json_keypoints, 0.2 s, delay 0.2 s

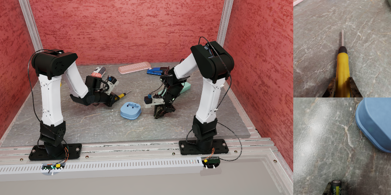R 193 -125 15, -14 49 -86, 94 33 4, 13. L 344 77 17, 61 -60 -52, -70 -72 0, 19. Camera -600 -36 732, 79 -4 -61, -5 -100 0
{"right": {"points": [209.9, -183.3, 118.1, 177.6, -130.6, 13.9, 209.0, -119.6, 15.1]}, "left": {"points": [270.6, 149.0, 79.2, 330.2, 63.4, 16.9, 357.2, 91.0, 16.8]}}

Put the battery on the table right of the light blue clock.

{"right": {"points": [206.4, -184.4, 116.9, 172.8, -130.1, 14.5, 197.6, -121.4, 14.3]}, "left": {"points": [270.6, 149.0, 79.2, 336.7, 70.0, 16.9, 350.7, 84.3, 16.8]}}
